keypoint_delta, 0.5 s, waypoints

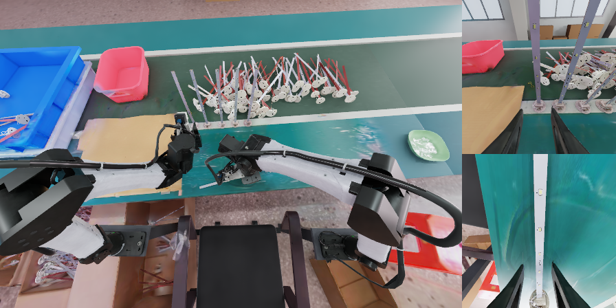R 61 592 150, 4 100 3, -27 -2 96, 38. L -170 513 327, -7 27 96, 100 2 6, 38. Camera 610, -1 93 37, 100 1 0

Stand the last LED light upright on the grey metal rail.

R503503501504499494502500503 L502485489501492503492495500
